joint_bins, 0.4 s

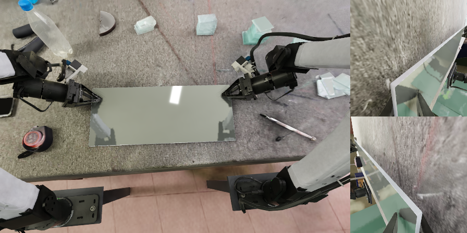R joints -10 116 65 -51 -52 -21, 320 -221 29, 2 80 -60, 11 -59 -80, 23. L joints 10 116 67 -52 51 23, 329 228 29, 3 -78 -62, -14 -62 77, 24. Camera 57 -6 541, 36 -5 -93, -8 -100 3

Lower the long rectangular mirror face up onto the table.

128 128 129 127 128 127 55 128 128 129 127 127 127 55
